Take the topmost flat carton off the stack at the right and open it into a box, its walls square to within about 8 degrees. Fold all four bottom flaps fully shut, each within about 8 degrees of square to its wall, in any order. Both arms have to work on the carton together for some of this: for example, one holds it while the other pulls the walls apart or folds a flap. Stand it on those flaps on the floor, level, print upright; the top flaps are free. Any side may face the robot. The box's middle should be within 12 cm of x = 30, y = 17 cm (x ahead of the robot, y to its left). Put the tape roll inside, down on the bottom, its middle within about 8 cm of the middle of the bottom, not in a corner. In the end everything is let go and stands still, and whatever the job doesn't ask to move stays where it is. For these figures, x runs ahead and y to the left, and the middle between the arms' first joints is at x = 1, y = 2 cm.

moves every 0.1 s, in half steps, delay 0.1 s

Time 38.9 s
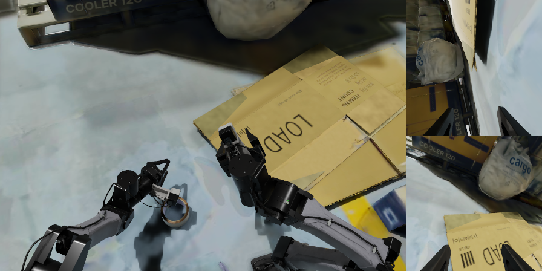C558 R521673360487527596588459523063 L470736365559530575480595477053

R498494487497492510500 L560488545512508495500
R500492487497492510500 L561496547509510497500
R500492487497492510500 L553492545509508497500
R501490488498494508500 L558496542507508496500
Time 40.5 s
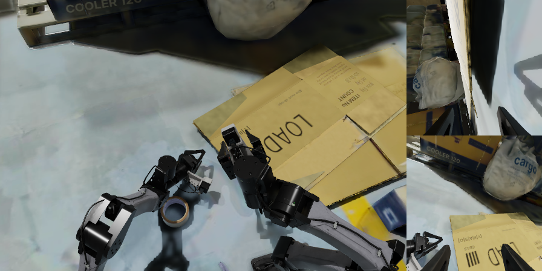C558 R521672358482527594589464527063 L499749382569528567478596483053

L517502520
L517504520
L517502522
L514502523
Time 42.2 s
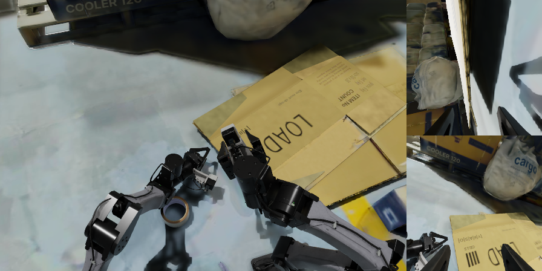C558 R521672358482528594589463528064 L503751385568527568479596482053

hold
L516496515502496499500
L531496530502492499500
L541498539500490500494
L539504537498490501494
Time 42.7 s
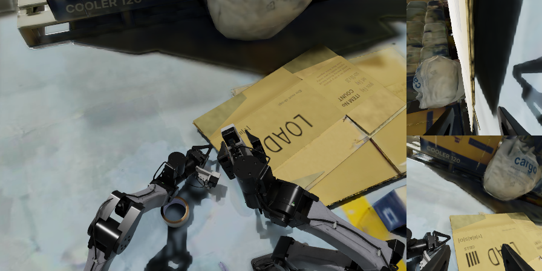C558 R521672358482528594589463528064 L506750388567525569480597484052

L522508523498492501500
L515512521497494503500
L511514520495496503500
L515510521
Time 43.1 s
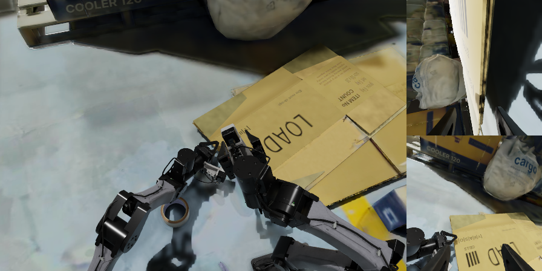C558 R521672358482528594589463528064 L512750392565525571481597483048

L511508512
L512508508498498501492
L512508508499500502492
L513506512
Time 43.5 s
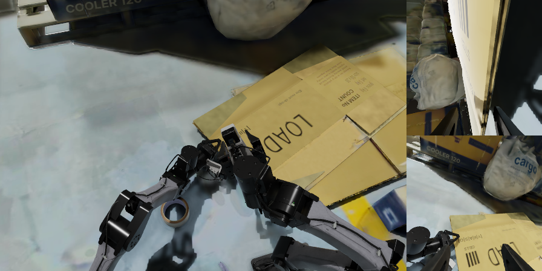C558 R521672358482528594589463528064 L514751395565526572480596482042

L511506512
L511504512
L510504509
L507504504
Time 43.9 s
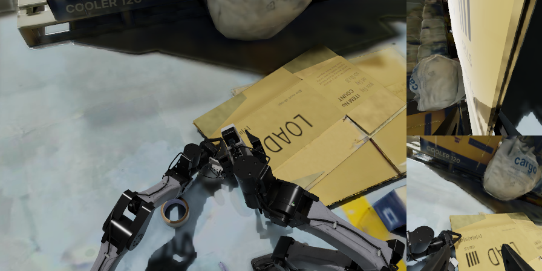C558 R521672358482528594589463527064 L516751397565526572481597483041

L504506501
L500506500499498502460
L499504502500498500460
L501500502500500500483
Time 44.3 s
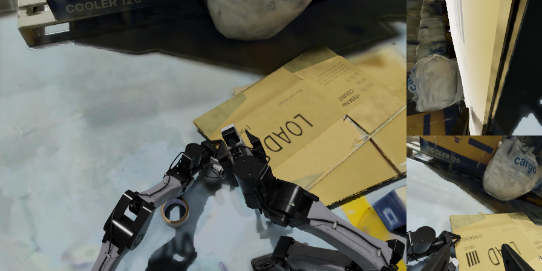C558 R521672358482528594589463527064 L516751397564527572481596481013

L501500502502500501487
L501500502504500501488
L500500500501500502488
hold
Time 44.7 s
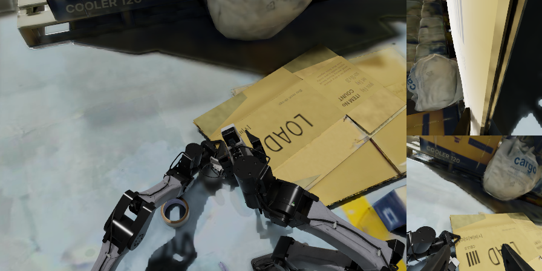C558 R521672358482528594589463527064 L516751397564527572481596481013

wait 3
L493472496509500492490
L486444490516500482490
L478416483524500474490
L473392479528500469490
L468358480532500463490
L468334480535502460490
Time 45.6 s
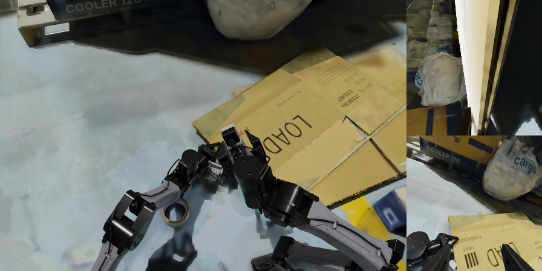C558 R521672358482528594589463527064 L515751394566518573489598487011

L475346486531502467491
L465338485534500464492
L467350490531500467492
L471356493527500471493
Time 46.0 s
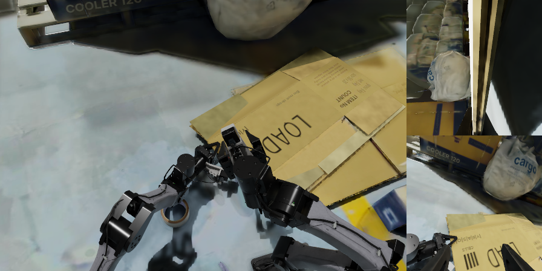C558 R521672358482528594589463527064 L513745392566508574496600492008

L475358501527500473493
L477358501526500474493
L477358501526500474493
L477358501526500474493
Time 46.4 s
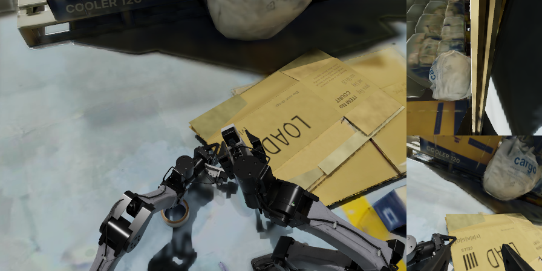C558 R521672358482528594589463527064 L513745391566508574497600493008

L466332494534500464493
L470340495534500464493
L480354498533500466493
L476330489542498458493
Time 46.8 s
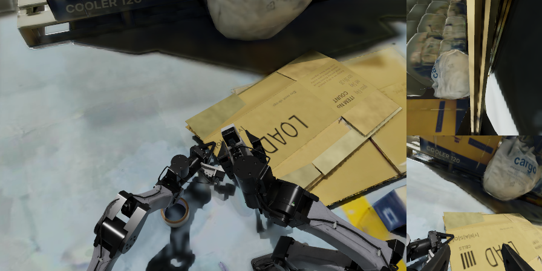C558 R521672358482528594589463527064 L509742390567506574498600493008

L479330487542498458493
L483330489540498458493
L489326495541498460493
L490326497541498460493
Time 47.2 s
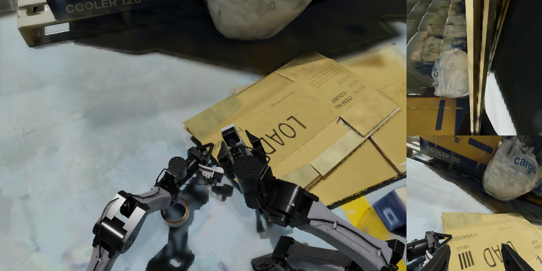C558 R521672358482528594589463527064 L508742389567506574499600493008

L490326497541498460493
L490326497541498460493
L491334495540498462493
L491352495539498468492
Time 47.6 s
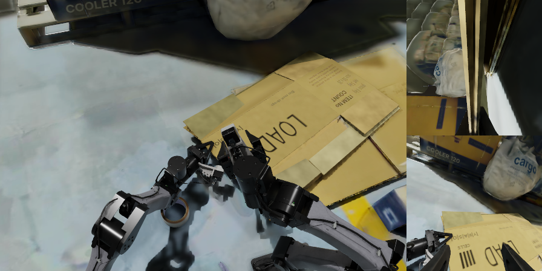C558 R521672358482527595589463527064 L508738389567503575503600494008

L475344484545496461492
L459336469552494457492
L465358469547496462492
L456350460552494459492
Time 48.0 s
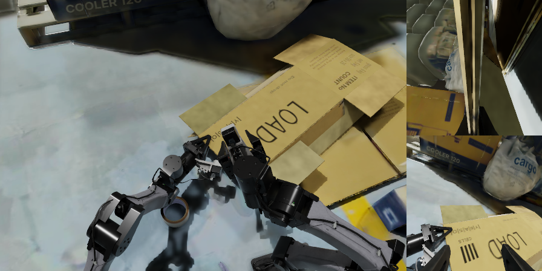C558 R521672358482527595589463527064 L505727389564492576512599501008

L447352455551488461492
L434354447551482463492
L424360446547474468492
L417368450546464472492
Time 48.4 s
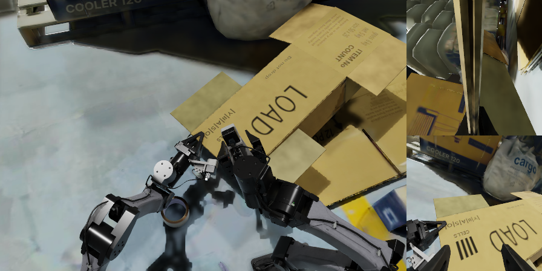C558 R521672358482527595589463527064 L498714384558476578523596514008

L410380452540456476492
L405392455539448480492
L405404453536444486492
L410410452534442489492
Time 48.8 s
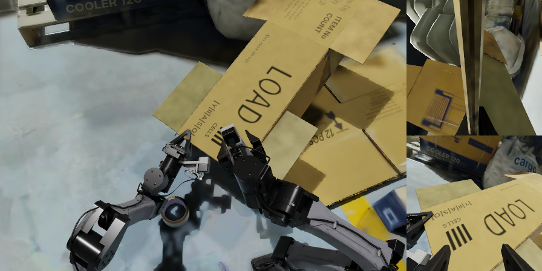C558 R521672358482527595589463527064 L488706381543470585523595522008

L417410448534442491492
L425404444534444491492
L434398441534448491492
L442394437534452491492
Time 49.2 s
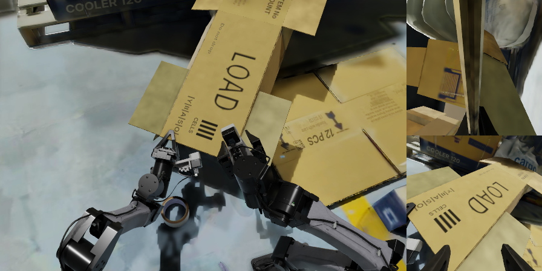C558 R521672358482527595589463527064 L473702379515471595510596527008

L448396437529454492492
L452400438525456493492
L459404442518458495492
L465410448511460497492
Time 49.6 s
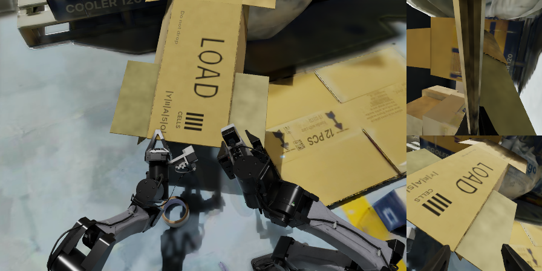C558 R521672358482527595589463527064 L466693374494468595504595532008

L478412454502464499492
L492418464493470502492
L511418476484476506492
L526418483476482510492
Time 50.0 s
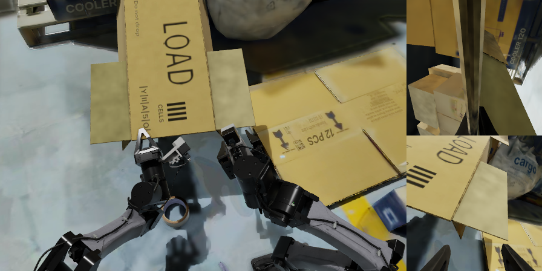C558 R521672358482527595589463527064 L456678366467471590502595532009

L539418489471486512492
L548424493467492513492
L553430497462494516492
L556440502458496517492
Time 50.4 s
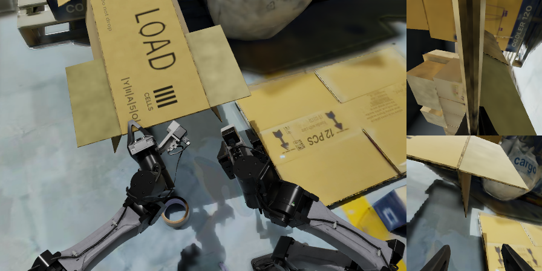C558 R521672358482527595589463527064 L454662362454480586504597524009

L557476511463504518492
L557514519471512521492
L560548528474518524492
L568556533476520526492
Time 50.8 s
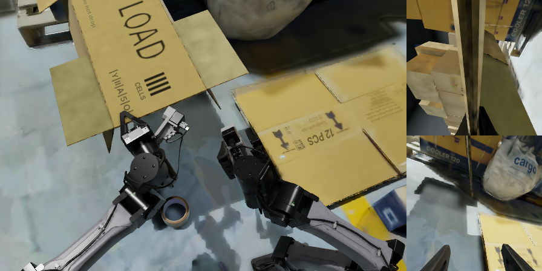C558 R521672358482527595589463527064 L453650358446489583506598517009

L568546533481522523492
L566538530487522517492
L560530530492520514492
L554526530495518511492
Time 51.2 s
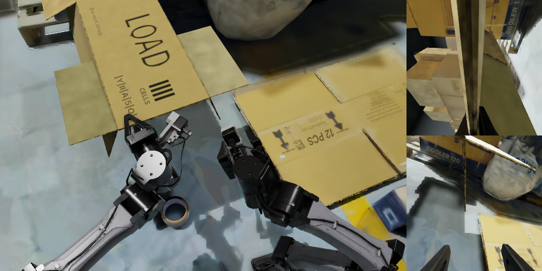C558 R521672358482527595589463527064 L456653359448492585500600509009

L540520526498514508492
L523510515499508504492
L505496504
L489486495
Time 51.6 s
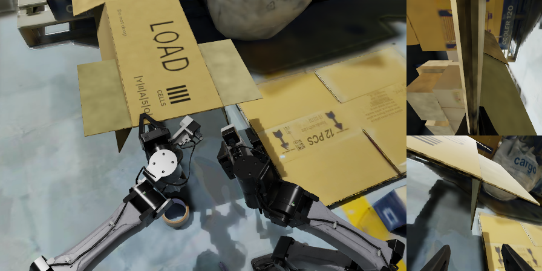C558 R521672358482527595589463527064 L464658363458493591495600506009

L481484492506492495492
L479486492504492495492
L481490492504492495492
L486490492503494497492
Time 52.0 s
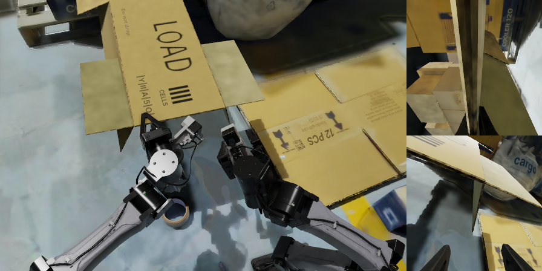C558 R521672358482527595589463527064 L464658363458493590495600506009

L488490492503494497492
L491490495
L495490496
L499490498
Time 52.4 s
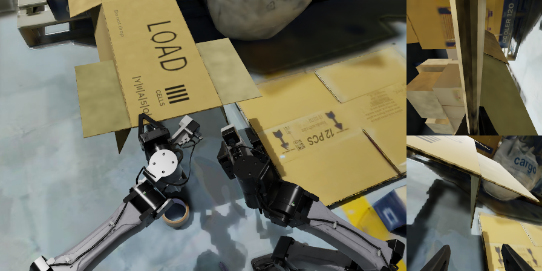C558 R521672358482527595589463527064 L462657362454493589496600506009

L500492500
L502494501
hold
hold
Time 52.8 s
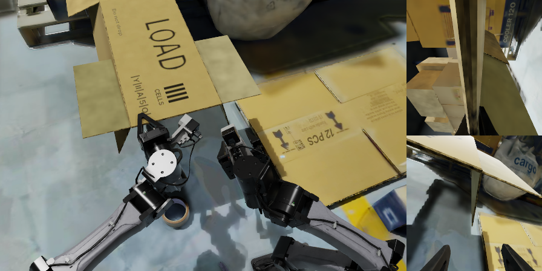C558 R521672358482527595589463527064 L462656362454492589497600507009

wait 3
R496510526508496509500
R495518553516494515500
R489530572523490519493
R480526573527482523493
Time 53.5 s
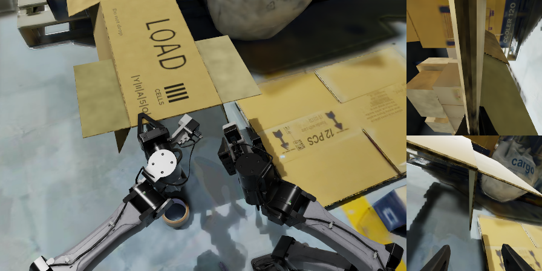C558 R522675363484524596591465524063 L462656362455492589497600507009

R467502568527478523489
R461486561523478519492
R461482539517480513495
R468490532512484508493
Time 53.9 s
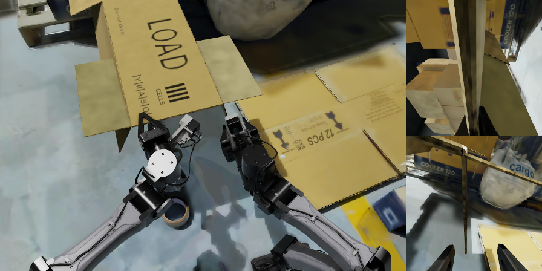C558 R521678375480513597593471523053 L462656362455492589497600507009

R474498530507488504493
R479504536504490501495
R482506526502492501500
R486496519504492501493
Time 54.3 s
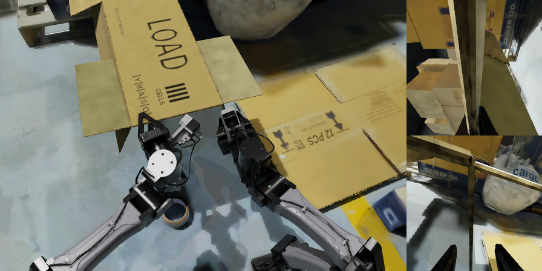C558 R518678380477511597593472525048 L462656362455492589497600507009

R487488517503492503493
R490486520503492503495
R489486522503494503500
R490486520503494503500
